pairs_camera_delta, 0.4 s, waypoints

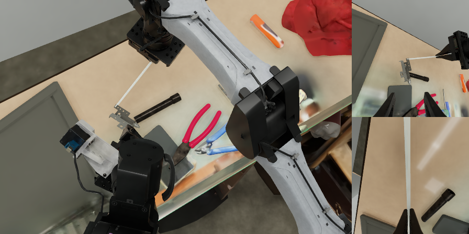R -49 -129 777, -14 27 95, 82 57 -4, 5. L -94 39 635, -23 -52 83, 66 -70 -26, 40. Camera 775, 0 -35 -94

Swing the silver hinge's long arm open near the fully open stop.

R: position x=-1 y=+0 z=-1 rotation rx=+0.2 ry=-0.2 rz=+0.0 grip=-5 | L: position x=+0 y=+0 z=+0 grip=-1
